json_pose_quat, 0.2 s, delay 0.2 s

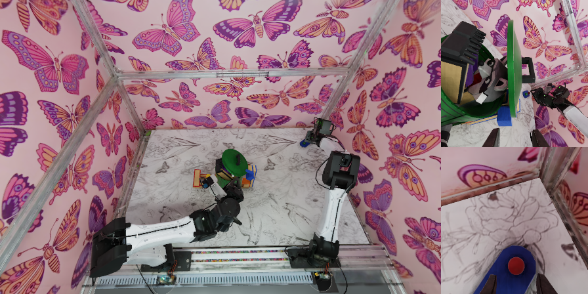R 622 -488 47, 68 -24 -70, -34 -94 -1, 35. L 237 20 235, 93 -31 -19, -1 -55 84, 29. Camera -105 73 888, 62 0 -78, -2 -100 -1
{"right": {"position": [0.622, -0.488, 0.047], "rotation": [0.065, 0.907, -0.160, 0.384], "gripper": 0.035}, "left": {"position": [0.237, 0.020, 0.235], "rotation": [0.395, 0.724, 0.267, 0.499], "gripper": 0.029}}

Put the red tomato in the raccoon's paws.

{"right": {"position": [0.622, -0.489, 0.040], "rotation": [0.064, 0.910, -0.161, 0.377], "gripper": 0.034}, "left": {"position": [0.237, 0.020, 0.234], "rotation": [0.393, 0.725, 0.267, 0.499], "gripper": 0.030}}
